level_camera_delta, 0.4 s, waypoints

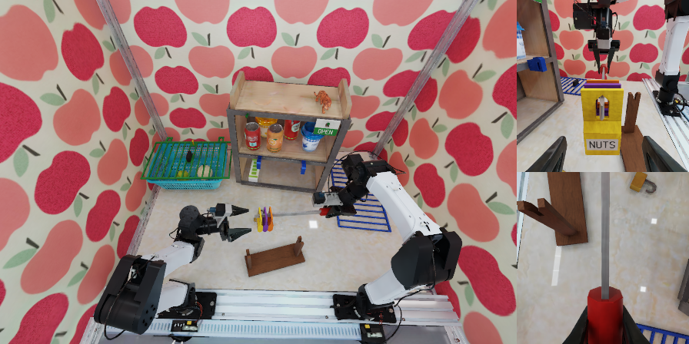R 249 688 361, -41 91 -6, -13 0 99, 27. L -41 672 322, 99 0 14, 14 2 -99, 69. Camera 867, 0 78 62, 100 0 0

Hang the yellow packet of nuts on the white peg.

R500500500500500500473 L531485511504498491501
